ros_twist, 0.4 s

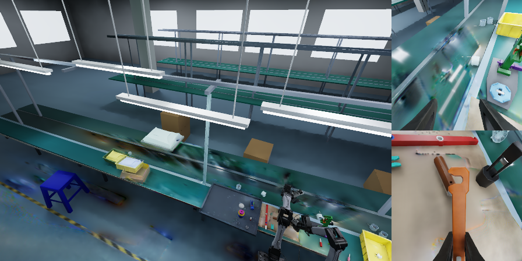R 371 22 48, 49 54 -69, 87 -40 30, 15. L 533 -13 231, 37 -80 -46, -92 -37 -11, 58. Camera -861 589 1754, 80 25 -54, 30 -95 0

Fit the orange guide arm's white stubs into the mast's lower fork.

right_twist: {linear: {x: 0.014, y: -0.036, z: 0.003}, angular: {x: 0.25, y: -0.16, z: -0.14}}
right_gripper: {position: 0.000}
left_twist: {linear: {x: -0.061, y: 0.072, z: -0.013}, angular: {x: -0.07, y: 0.25, z: 0.00}}
left_gripper: {position: 0.024}
